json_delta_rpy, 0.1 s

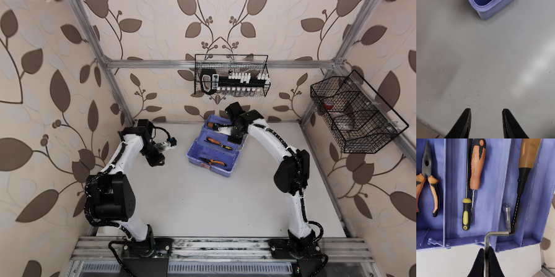R 465 -71 177, 42 9 -91, 88 -29 38, 4. L 336 279 161, 17 -18 -97, -84 -54 -5, 35. Camera -127 45 885, 64 1 -77, 1 -100 -1

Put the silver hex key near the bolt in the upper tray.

{"right": {"position": {"x": 12.1, "y": -3.7, "z": 0.1}, "rotation": {"roll": -0.2, "pitch": -1.2, "yaw": 1.1}, "grip": 0.00}, "left": {"position": {"x": 0.4, "y": 0.4, "z": 0.5}, "rotation": {"roll": 0.2, "pitch": 0.0, "yaw": 0.0}, "grip": 0.37}}
